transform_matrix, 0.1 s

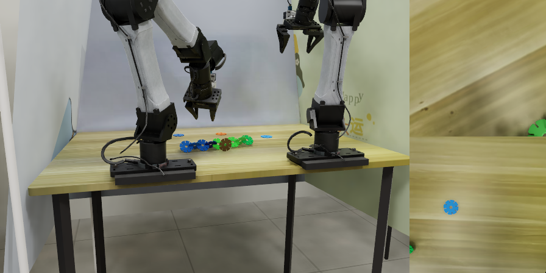R 274 -272 302, 43 0 -90, 0 -100 0, 94. L 240 45 96, 51 -20 -83, -48 -87 -8, 50. Camera -812 306 262, 95 -24 -21, -24 -97 0
right matrix: 0.902 0.000 0.432 0.274 0.000 -1.000 -0.001 -0.272 0.432 0.000 -0.902 0.302; gripper: 0.094
left matrix: 0.711 -0.480 0.514 0.240 -0.443 -0.873 -0.202 0.045 0.546 -0.084 -0.834 0.096; gripper: 0.050

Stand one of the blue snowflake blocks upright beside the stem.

right matrix: 0.902 0.000 0.432 0.274 0.000 -1.000 0.000 -0.272 0.432 0.000 -0.902 0.302; gripper: 0.095
left matrix: 0.637 -0.715 0.289 0.274 -0.678 -0.698 -0.231 0.051 0.367 -0.049 -0.929 0.094; gripper: 0.051
